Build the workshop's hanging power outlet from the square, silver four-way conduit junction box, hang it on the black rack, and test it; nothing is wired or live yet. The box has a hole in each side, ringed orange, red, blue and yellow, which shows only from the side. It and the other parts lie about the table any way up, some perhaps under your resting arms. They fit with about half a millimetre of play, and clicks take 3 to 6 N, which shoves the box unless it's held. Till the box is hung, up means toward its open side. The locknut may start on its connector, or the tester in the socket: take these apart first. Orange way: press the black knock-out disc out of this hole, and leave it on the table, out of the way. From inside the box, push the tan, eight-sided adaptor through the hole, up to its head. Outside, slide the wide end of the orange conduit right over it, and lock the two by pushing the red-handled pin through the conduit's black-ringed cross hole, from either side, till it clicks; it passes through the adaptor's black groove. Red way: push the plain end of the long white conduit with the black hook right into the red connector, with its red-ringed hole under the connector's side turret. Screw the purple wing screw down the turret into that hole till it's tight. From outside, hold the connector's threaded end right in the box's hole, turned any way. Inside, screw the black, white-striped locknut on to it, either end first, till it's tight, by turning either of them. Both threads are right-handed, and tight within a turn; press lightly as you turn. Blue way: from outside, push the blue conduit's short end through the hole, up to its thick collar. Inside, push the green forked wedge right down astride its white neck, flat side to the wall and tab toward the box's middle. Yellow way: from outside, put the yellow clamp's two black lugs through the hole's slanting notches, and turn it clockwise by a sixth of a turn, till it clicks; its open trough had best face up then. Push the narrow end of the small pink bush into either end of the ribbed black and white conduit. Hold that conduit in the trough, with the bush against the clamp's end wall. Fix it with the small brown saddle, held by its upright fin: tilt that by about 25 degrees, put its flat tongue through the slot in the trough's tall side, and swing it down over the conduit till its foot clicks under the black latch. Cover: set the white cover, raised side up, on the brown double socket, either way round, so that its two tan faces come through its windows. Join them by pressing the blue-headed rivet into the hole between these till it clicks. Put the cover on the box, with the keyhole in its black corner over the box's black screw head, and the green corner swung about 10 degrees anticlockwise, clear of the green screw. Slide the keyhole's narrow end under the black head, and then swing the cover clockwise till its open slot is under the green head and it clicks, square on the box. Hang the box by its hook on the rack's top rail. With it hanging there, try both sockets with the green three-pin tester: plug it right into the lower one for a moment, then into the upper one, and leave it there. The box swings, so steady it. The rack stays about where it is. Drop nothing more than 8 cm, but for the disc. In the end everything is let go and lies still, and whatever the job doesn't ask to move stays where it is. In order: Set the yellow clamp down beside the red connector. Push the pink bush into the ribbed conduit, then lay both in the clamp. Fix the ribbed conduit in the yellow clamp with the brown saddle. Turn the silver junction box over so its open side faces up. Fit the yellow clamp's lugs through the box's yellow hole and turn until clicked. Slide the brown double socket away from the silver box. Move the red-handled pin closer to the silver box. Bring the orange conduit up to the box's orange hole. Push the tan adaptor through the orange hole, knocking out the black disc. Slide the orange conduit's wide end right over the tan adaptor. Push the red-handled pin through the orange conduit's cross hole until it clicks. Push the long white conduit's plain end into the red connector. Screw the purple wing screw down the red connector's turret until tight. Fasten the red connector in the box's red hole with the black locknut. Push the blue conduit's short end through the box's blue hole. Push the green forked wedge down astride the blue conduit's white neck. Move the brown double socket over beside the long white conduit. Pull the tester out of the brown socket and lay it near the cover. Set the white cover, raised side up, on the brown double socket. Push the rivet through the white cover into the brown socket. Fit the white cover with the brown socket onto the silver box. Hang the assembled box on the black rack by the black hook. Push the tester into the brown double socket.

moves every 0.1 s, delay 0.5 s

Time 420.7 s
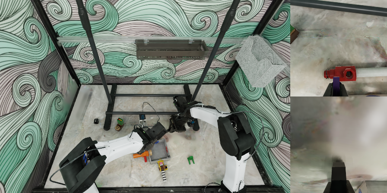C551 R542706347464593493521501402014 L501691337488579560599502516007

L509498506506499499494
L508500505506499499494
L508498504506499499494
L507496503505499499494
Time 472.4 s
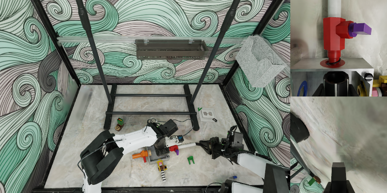C551 R584705327451571551516565426014 L528700316524597504522499402029

R499498502
R500498502
R500498502
hold
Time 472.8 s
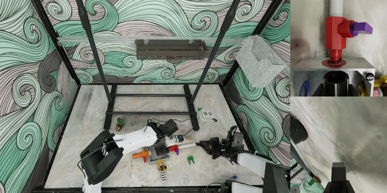C551 R584706327450571550515564425014 L528699317524597505522500402029

hold
hold
hold
R494501499 L500500500
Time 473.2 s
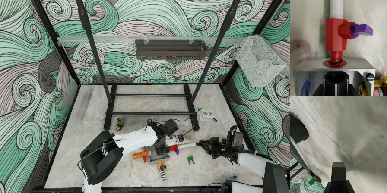C551 R584705327450570551515565425014 L529699317524597505522500402029

R489501498500498500490
R487501498
R487501498 L500499501
R489501497 L502499502
R490502495499500501490 L503498502
R491502495 L503499502
R490502495500500501490 L503499502
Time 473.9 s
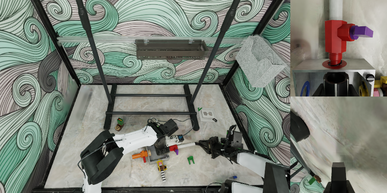C551 R583705328450570550516565426014 L528699317524597505522500402029

R492502496 L503499502
R496502497 L502499502
R500501498500502501490 L502499501
R503501499500503500490 L503499501
